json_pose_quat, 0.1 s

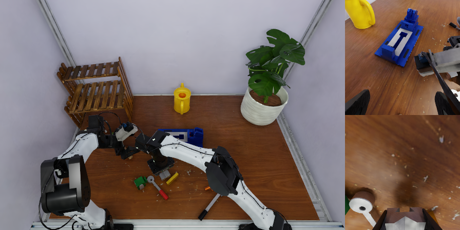R 245 101 37, -2 -1 -100, 51 -86 0, 44. L 342 224 127, 32 -76 -57, -92 -40 2, 91. Camera -108 43 882, 63 1 -78, 0 -100 -1
{"right": {"position": [0.245, 0.101, 0.037], "rotation": [0.005, 0.964, 0.264, -0.011], "gripper": 0.044}, "left": {"position": [0.342, 0.224, 0.127], "rotation": [0.261, 0.742, -0.482, 0.385], "gripper": 0.091}}

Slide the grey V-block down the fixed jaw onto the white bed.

{"right": {"position": [0.246, 0.101, 0.041], "rotation": [0.001, 0.965, 0.263, -0.011], "gripper": 0.000}, "left": {"rotation": [0.262, 0.742, -0.482, 0.386]}}
